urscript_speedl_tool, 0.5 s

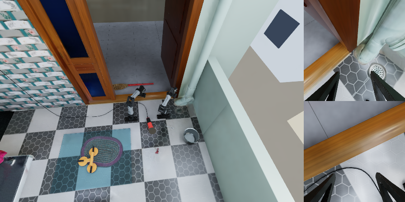R -105 1894 1421, 17 93 31, 95 -7 -32, 91. L 377 1780 1376, 40 73 55, 80 1 -60, 71. Camera 2051, 2 82 57, 100 -3 0

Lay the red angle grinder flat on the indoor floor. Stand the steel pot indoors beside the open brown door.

speedl(in_tool([-0.031, 0.038, -0.011, -0.06, -0.03, 0.26]), a=5) # right
rq_move(0) # right
speedl(in_tool([-0.018, 0.055, -0.009, -0.10, -0.07, 0.07]), a=5) # left
rq_move(56) # left
